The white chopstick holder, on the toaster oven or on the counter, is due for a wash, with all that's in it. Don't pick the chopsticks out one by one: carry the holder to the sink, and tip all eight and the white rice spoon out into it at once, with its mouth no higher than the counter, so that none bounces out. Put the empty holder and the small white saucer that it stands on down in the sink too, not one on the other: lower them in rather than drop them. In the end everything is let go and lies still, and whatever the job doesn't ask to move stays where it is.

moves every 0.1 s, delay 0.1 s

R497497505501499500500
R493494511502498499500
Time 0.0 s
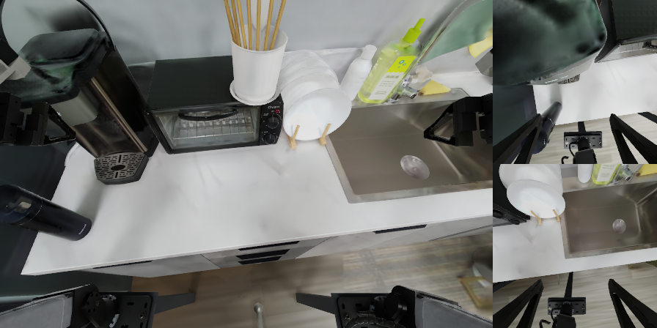C559 R590570303501589546600500499094 L413571303501590543600500497093

R484485525506496498491
R475476537509494498491
R464467548514493498487
R458463553516493499492
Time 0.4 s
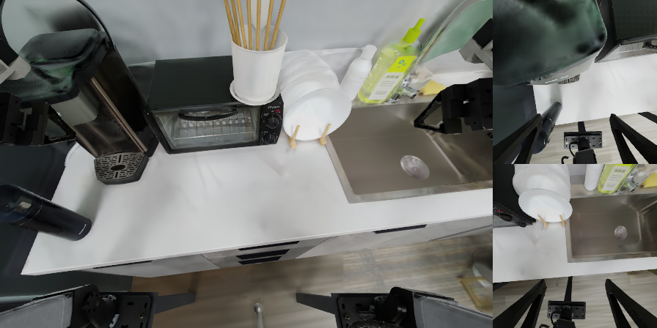C559 R583566310499587549600498506083 L413571303501590543600500497093

R451461553517494500488
R449459553517494502492
R448459551518495503487
R447458549518494505491
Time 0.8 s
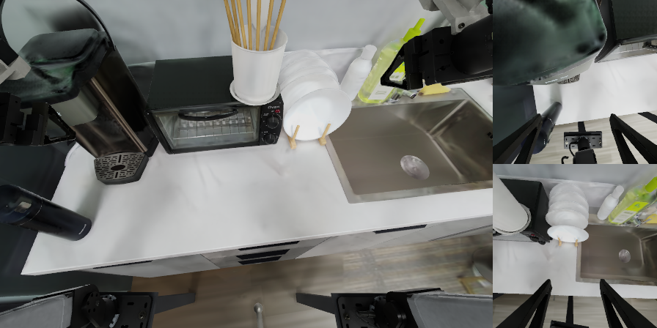C559 R565555326491579561598497518067 L413571303501590543600500497093

R445460546517494506487
R442460544517493507491
R443472541515494507490
R446483538513495506494
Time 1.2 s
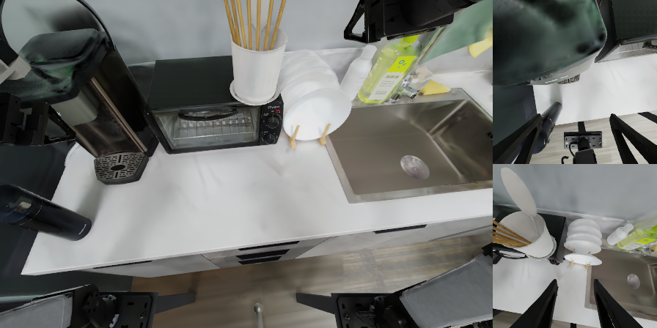C559 R546544340480567572596498528051 L413571303501590543600500497093

R457498534509497505500
R465503533508499504500
R477503527506501503500
R484503522505502503500
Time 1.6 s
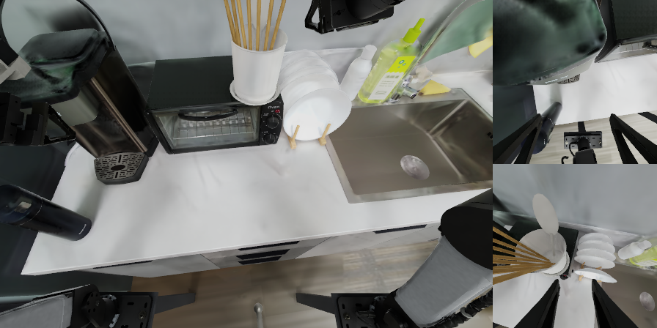C559 R532545349474562574594499534047 L413571303501590543600500497093

R490500516504502502500
R494496510504502502500
R495494507504501502500
R495494506504501502500
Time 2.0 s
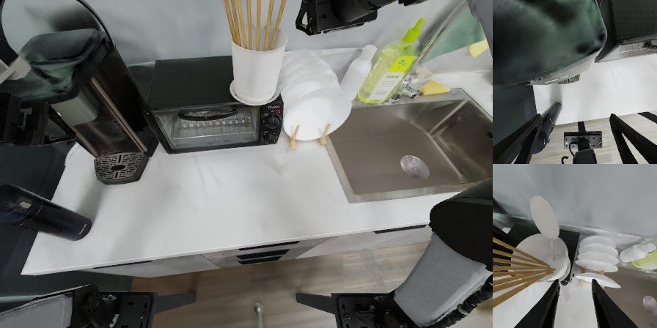C559 R530547352475561575594499533047 L413571303501590543600500497093

R496495506503501502500
R496496505503501502500
R497497504
R497499503
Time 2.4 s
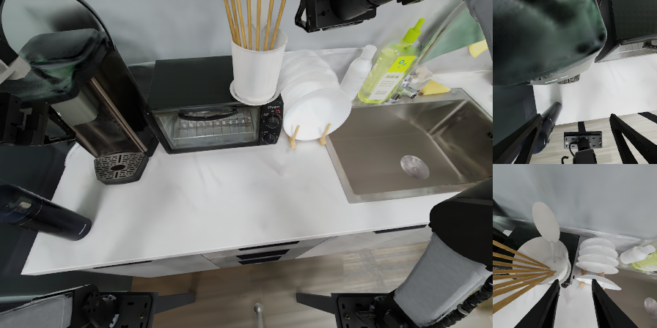C559 R529546353474559576595499532047 L413571303501590543600500497093

hold
hold
R501498499
R501499499
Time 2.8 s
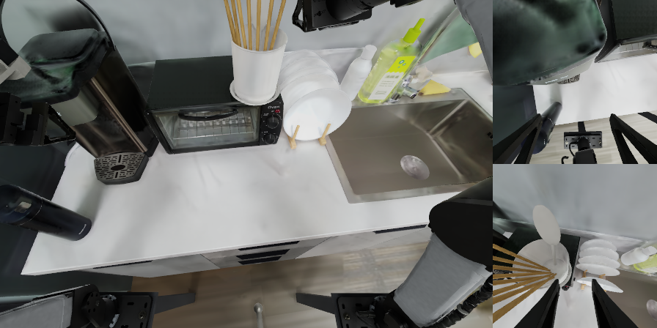C559 R529546354474558577595500532047 L413571303501590543600500497093

R501499498
R501499498
R501499498
R501497498
R501496498
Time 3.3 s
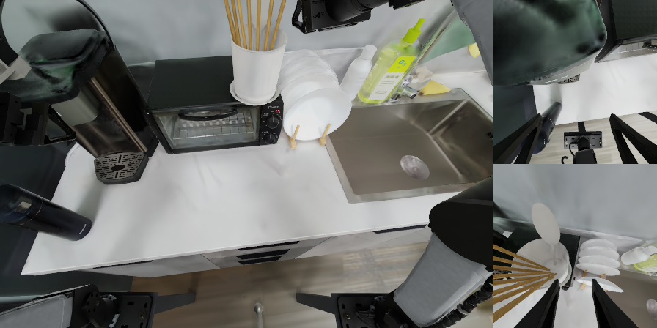C559 R529547354474559577595500532047 L413571303501590543600500497093

R501496498
R501496498
R501496498
R501496498
R501496498
R501496498
R501497498
R501497499
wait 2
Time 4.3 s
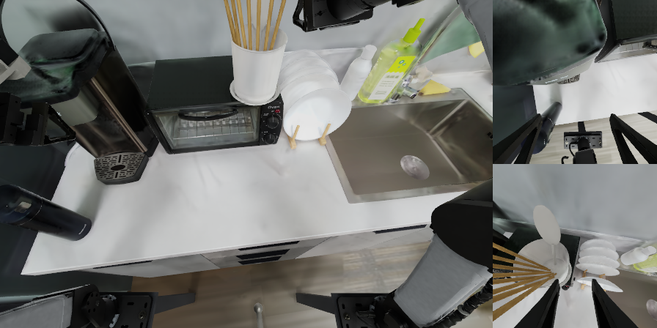C559 R529545353474558577595500532047 L413571303501590543600500497093

R500503501
R500504501
R500504501
R498507504
R496509508
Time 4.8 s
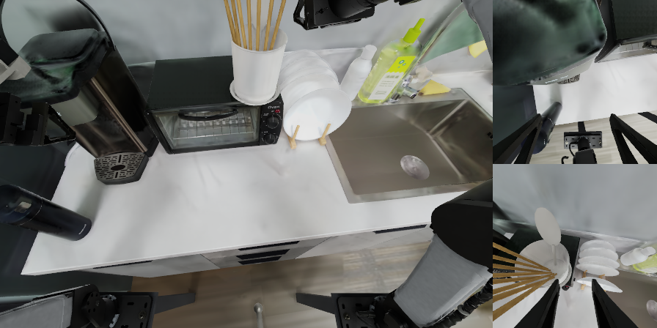C559 R529545353474557578595500532047 L413571303501590543600500497093

R492517518
R487525528500499500500
R483532537
R481537541500498500500
R483536539
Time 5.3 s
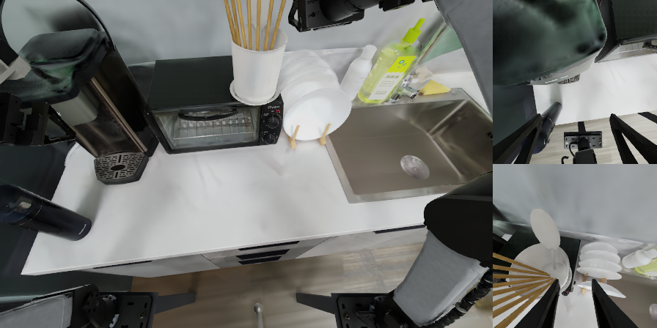C559 R527548358474557578595500532047 L413571303501590543600500497093

R485531534
R488523526
R490518521
R488513514501498500490
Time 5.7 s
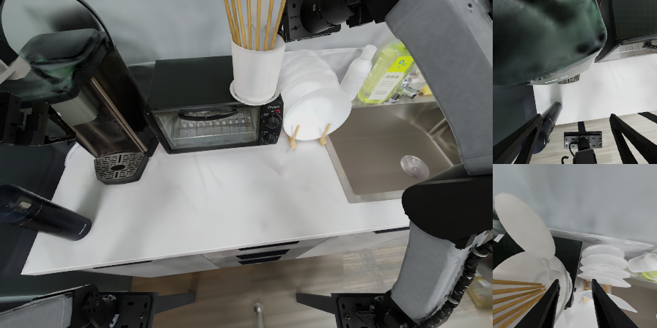C559 R523556366474558578595500532047 L413571303501590543600500497093

R485509509501498500490
R486507507501499500486
R485508506501499500491
R488510507500499500481
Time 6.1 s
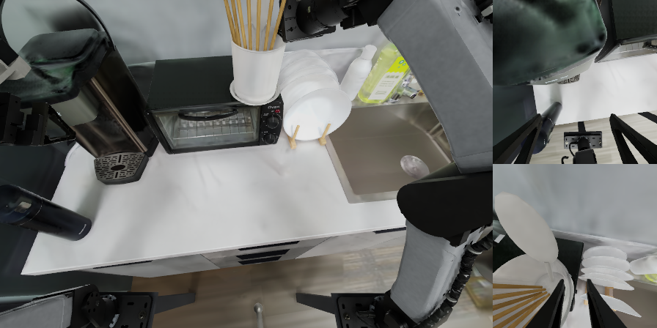C559 R521556366472557578594500533029 L413571303501590543600500497093

R493511509500500499485
R495512509499500499492
R495511509
R495512509
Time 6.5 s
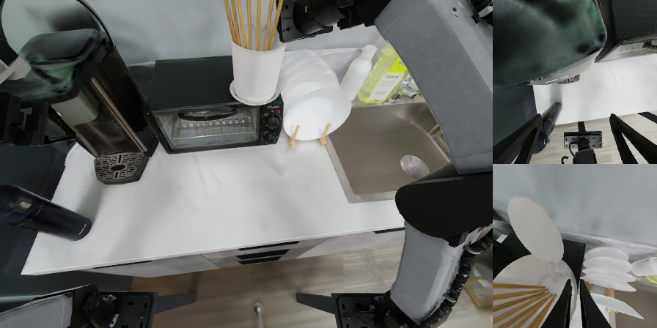C559 R520556366472556578594500534014 L413571303501590543600500497093

R496512506
R497508503499500499486
R498502501500500500486
R499503501500500500491
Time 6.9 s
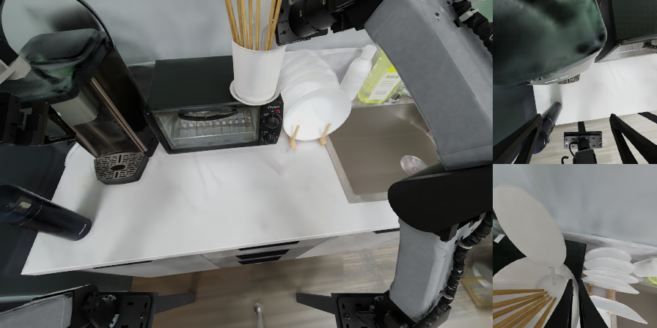C559 R519558368473557578594500534010 L413571303501590543600500497093

R499503501500500500491
R499503501500500500491
R500503500
R500503498
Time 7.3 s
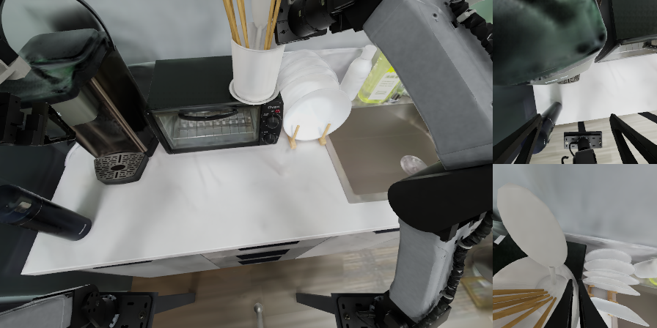C559 R519558368472556578594500533010 L413571303501590543600500497093

R501499497499500500491
R502495495500500501491
R503485493502500504491
R504475490503500506491
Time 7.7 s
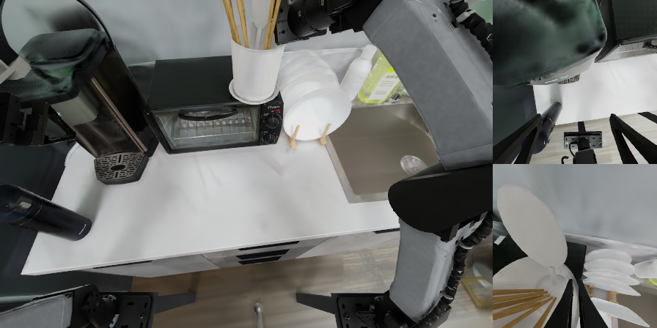C559 R519558368472555578594500533010 L413571303501590543600500497093

R504472489504500507491
R505468489505500507491
R504468489505500507491
R504468490505500506491
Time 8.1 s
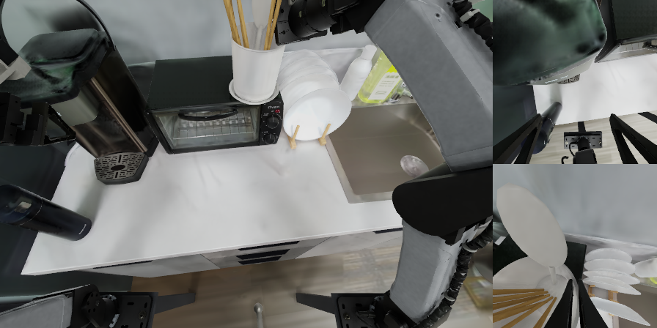C559 R519558368472555578594501533010 L413571303501590543600500497093

R504468490505500506491
R504468490505500506491
R504468490505499506491
R504468490505499506491
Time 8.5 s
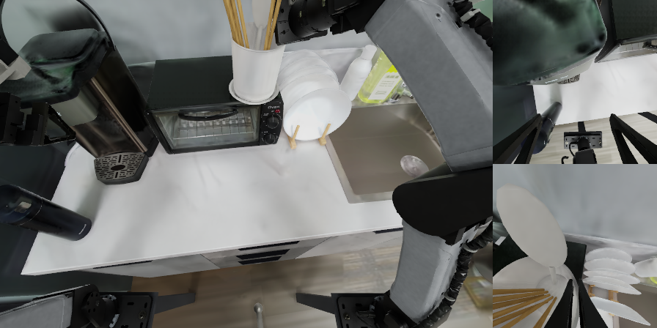C559 R519558368472556578595501533010 L413571303501590543600500497093

R504469491505499506491
R502471493506499505491
R501477497506500504493
R500485500504500503493
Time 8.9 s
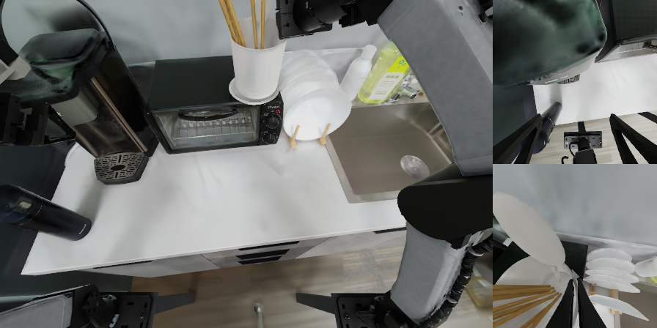C559 R520553365470554579594504534008 L413571303501590543600500497093

R499492503503500502493
R499497505
R499502505
R499503505
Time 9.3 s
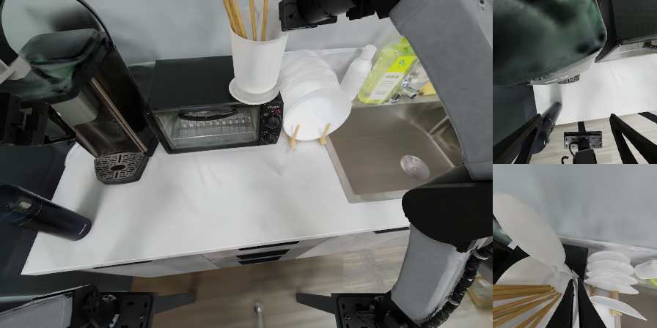C559 R520549364468551580594505534008 L413571303501590543600500497093

R499503505
R499505504
R499506503
R499506503
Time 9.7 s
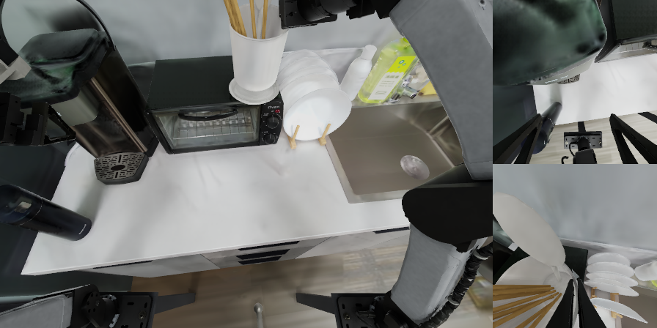C559 R520548365468549581594505534008 L413571303501590543600500497093

R500507502
R500507502
R500507502
R500506502
R499506502
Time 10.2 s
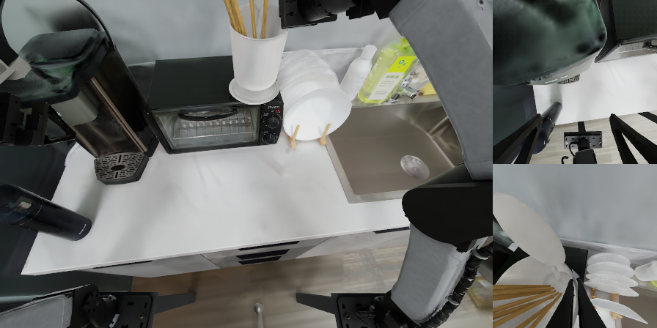C559 R520548365468549581594505534008 L413571303501590543600500497093

R499506502
R499505501
R500504501
hold
hold
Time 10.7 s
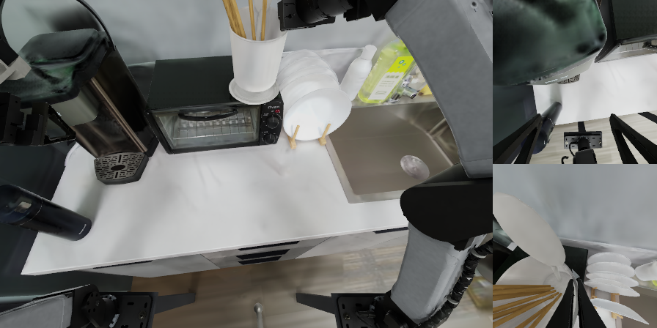C559 R519549365468550580594505534008 L413571303501590543600500497093

hold
R501499497
R502497495
R505493488
R508487481
R513480468500502500493
R517465456503503501493
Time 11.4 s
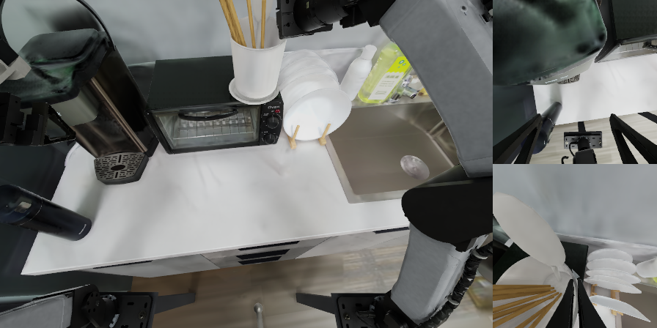C559 R520554365469554578594505534008 L413571303501590543600500497093

R522457443503506502493
R525457438503508503493
R523470434501511503493
R522486433498513502493
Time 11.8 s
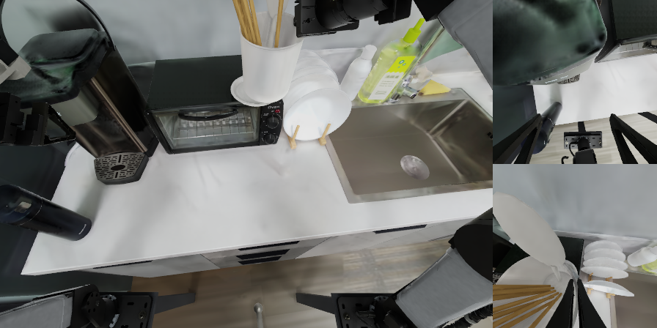C559 R526546351473553580596506529008 L413571303501590543600500497093

R524507435496519501493
R526519437496524501493
R527536444497528501493
R527543452499531502493
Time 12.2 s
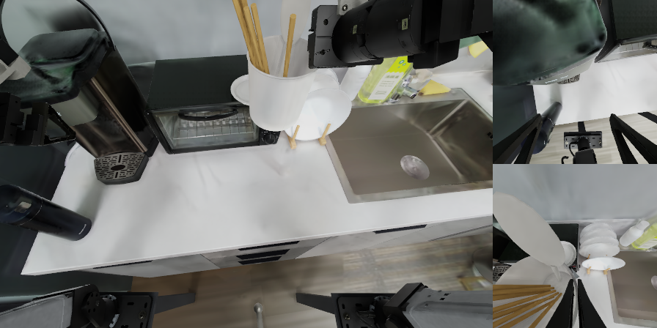C559 R530551331484558580599507515008 L413571303501590543600500497093

R524552465502533502493
R520554476506534503493
R517556483508534503493
R516555485509534503493
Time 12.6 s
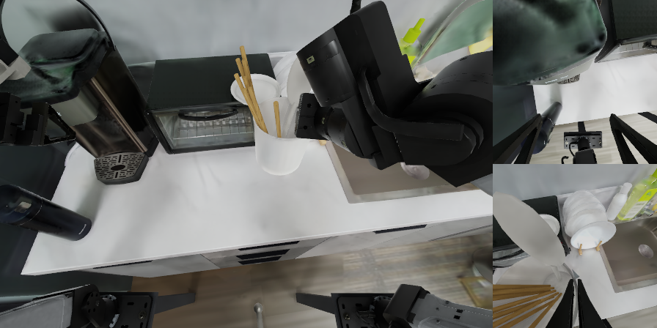C559 R534575318507564577599503489008 L413571303501590543600500497093

R515550487511530503493
R514552490510527502493
R513548492509520501493
R512541494508515500493
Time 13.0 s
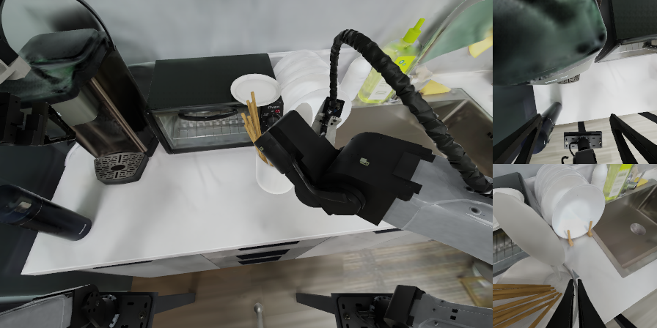C559 R537597312524563574594505465008 L413571303501590543600500497093

R510526497509510499493
R508516500509507498493
R507507501508505497493
R507503501507504496493
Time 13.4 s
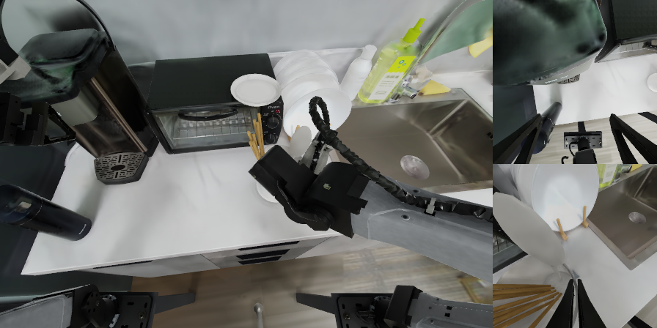C559 R538610311528562573590509457008 L413571303501590543600500497093

R507499500505503495493
R508499499504502494493
R510499498503502493493
R510498497502502492493
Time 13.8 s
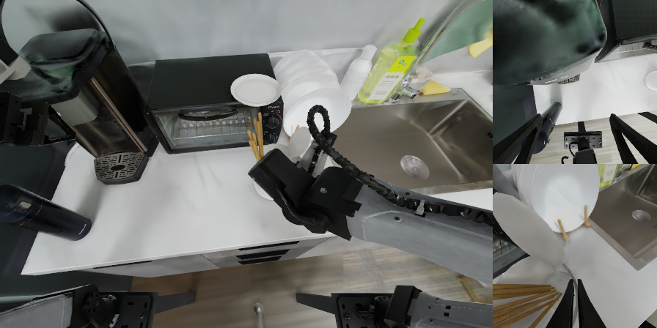C559 R537611312527560575589513457008 L413571303501590543600500497093

R511498496501502492493
R511499496501502491493
R511499496501502491493
R511499496500502492493
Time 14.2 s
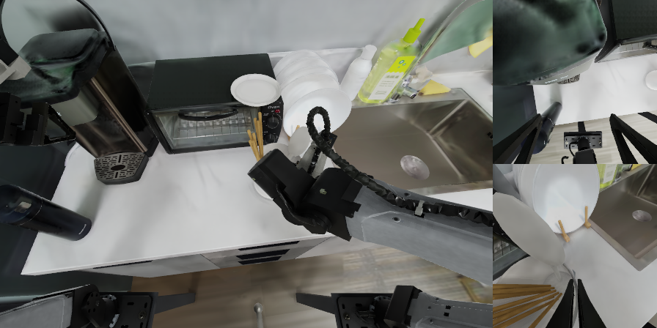C559 R537610312528559576589514457008 L413571303501590543600500497093

R510499496500502493493
R508500497499501494493
R506500497499500496493
R503501498
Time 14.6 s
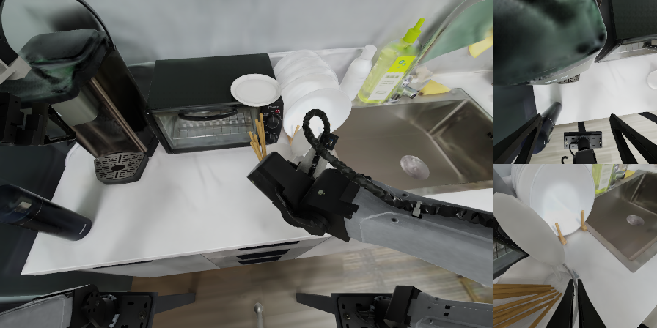C559 R539610311532557576589510455008 L413571303501590543600500497093

R502502498
R502502498
R501502498
R501502498
R501502498
R501502499
R501502499
R501502499
hold
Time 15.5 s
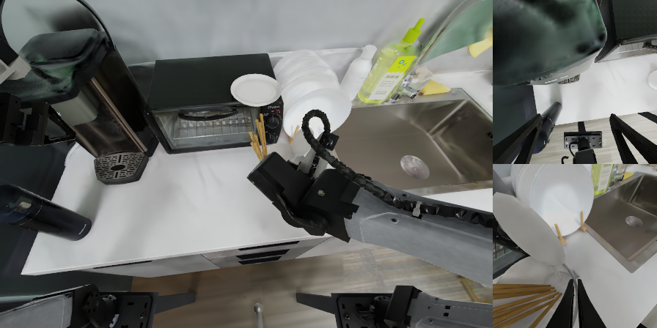C559 R539610311532556576589510455008 L413571303501590543600500497093

hold
hold
hold
R500501499499500500514
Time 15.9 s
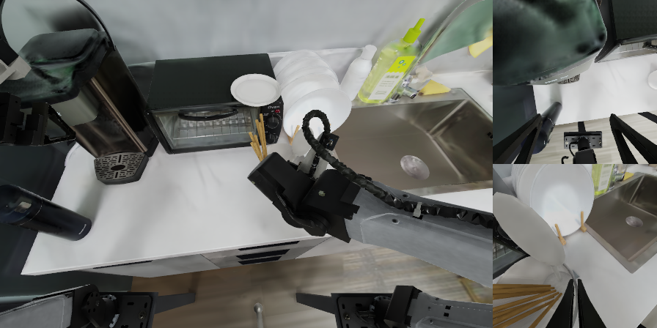C559 R539610311532556576589510455008 L413571303501590543600500497093

R501501499499500500506
hold
R498501500
R497501500
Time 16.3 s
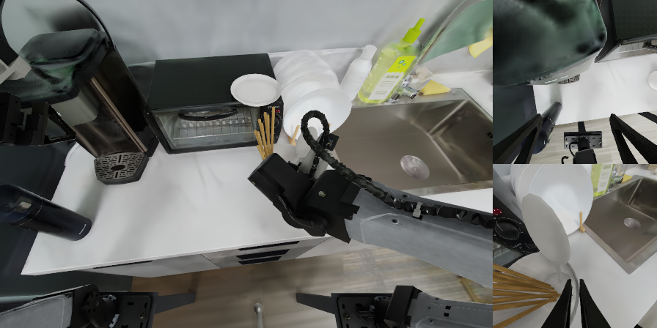C559 R540610311533556576589507456014 L413571303501590543600500497093

R497501500
R498501500
R498500500500500502515
R498499500500500502515
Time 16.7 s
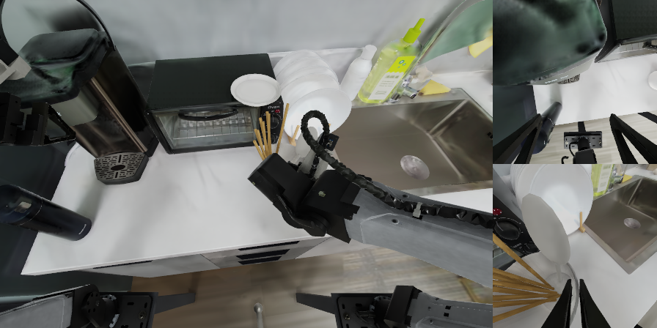C559 R540610311533556576589507456017 L413571303501590543600500497093

R498495499500500502508
R498490498
R496480494499502504500
R494470492497503507500
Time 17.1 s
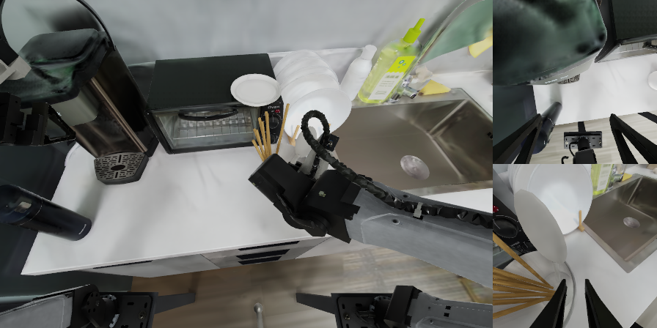C559 R541610310534558574589505455028 L413571303501590543600500497093

R490462490492506516500
R490460489488509523500
R492468488482512528500
R496478487477514531500
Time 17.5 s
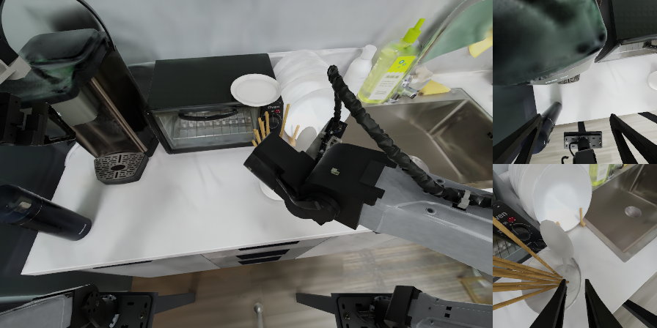C559 R537600308528569567586514450028 L413571303501590543600500497093

R498490487474515532500
R496499488472515533500
R492504489471514533500
R488505491471513534500
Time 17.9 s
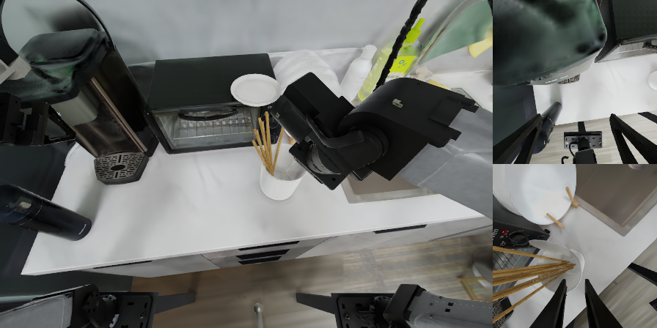C559 R540596306510591541566524429028 L413571303501590543600500497093

R485502492472512535500
R484499492474512536500
R483497494475512536500
R483495495476512535500
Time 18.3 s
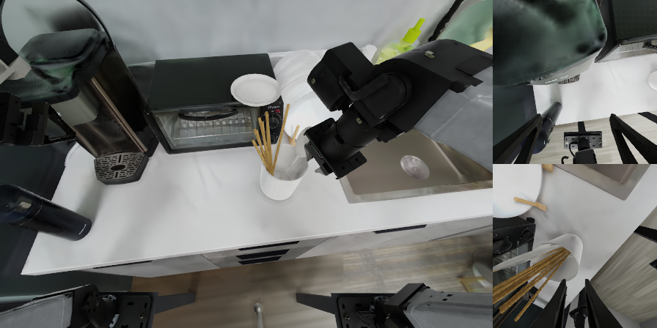C559 R540599305487598517548521415028 L413571303501590543600500497093

R483494497481509529500
R484492498486506524500
R485491499493503516500
R488492501497501510500
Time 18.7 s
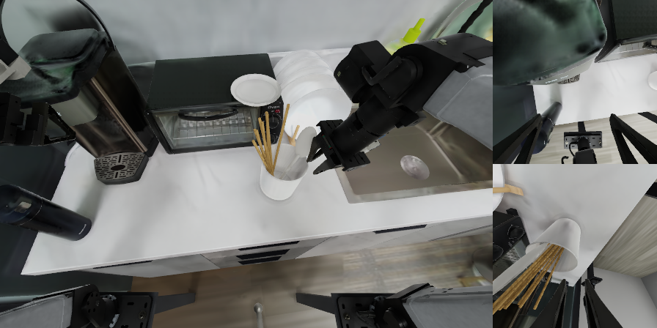C559 R539600303464593501532513406028 L413571303501590543600500497093

R491494503499500506500
R494495505500500503500
R495496505
R496496506
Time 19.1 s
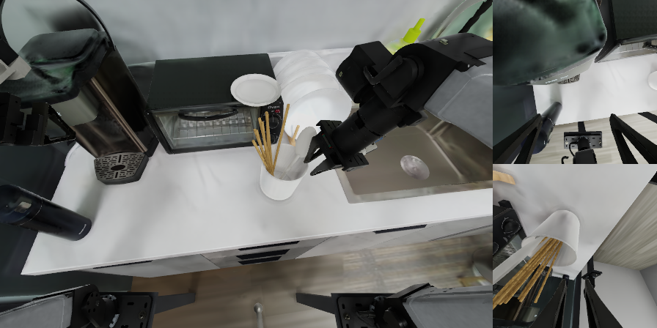C559 R537599302459591498532512406028 L413571303501590543600500497093

R497497506
R498498504
R499499503
R499499502
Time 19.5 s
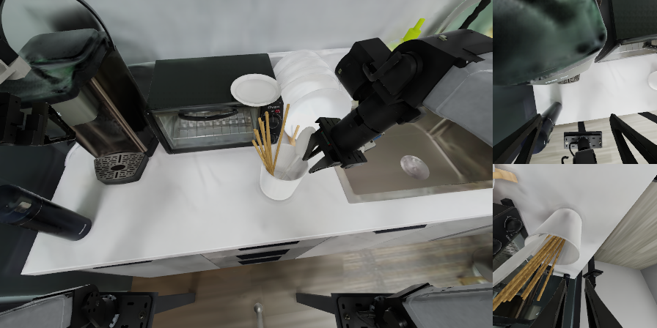C559 R536598303458591498531513406028 L413571303501590543600500497093

hold
hold
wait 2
R498505500498500502500
R496510499496501503500
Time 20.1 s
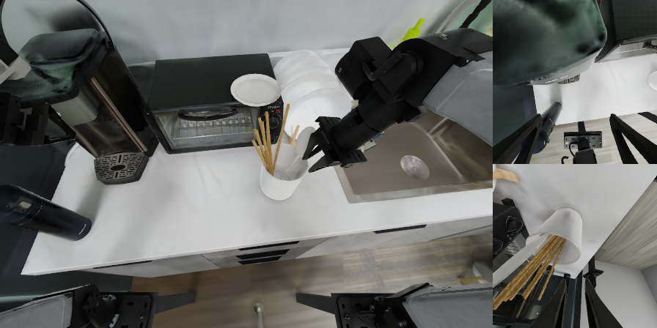C559 R536598303458591499531513406028 L413571303501590543600500497093

R490522496491502507500
R485533493486502510500
R482540492484502511500
R480539493486502511500
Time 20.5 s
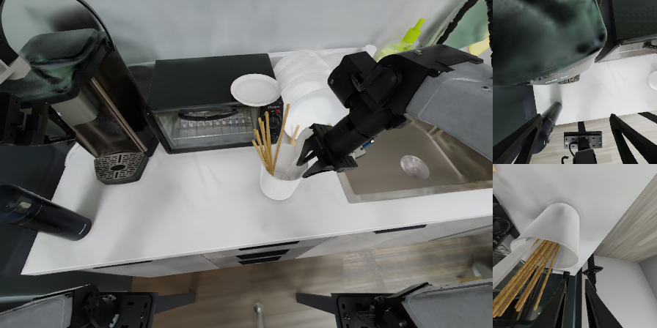C559 R533604302453588491530506405028 L413571303501590543600500497093

R482532495492502508500
R483526495496502506500
R487518497499501504500
R489515497
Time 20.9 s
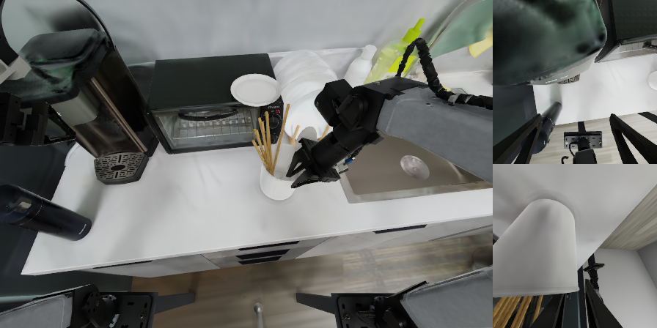C559 R529615301447583484527499404028 L413571303501590543600500497093

R493509498499500502491
R496508497498500501491
R498506495498500500495
R498506494
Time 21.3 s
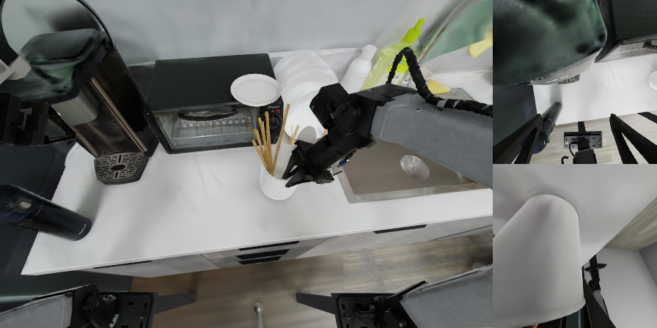C559 R527616302445582486526501403020 L413571303501590543600500497093

R499505493
R499505493
R499504494498499500481
R500501497499500500481
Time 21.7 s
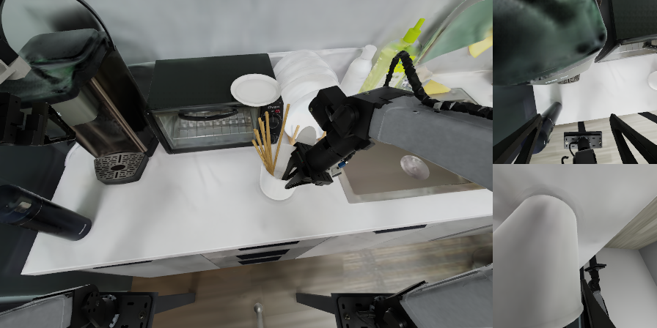C559 R527618301445582485526499403014 L413571303501590543600500497093

R500500498500500501493
R500500498500500500492
R500500498500500500492
R500500498
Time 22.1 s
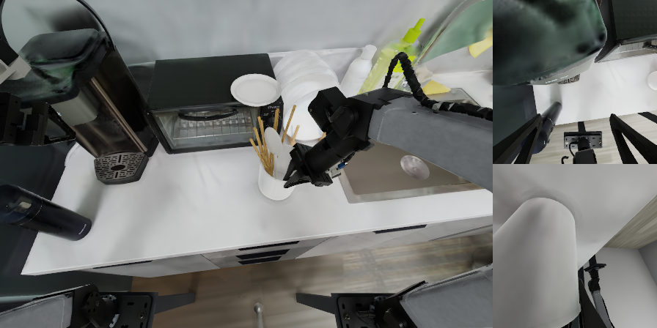C559 R526618301445582484526499403009 L413571303501590543600500497093

hold
R500497499
R500493499
R500484499
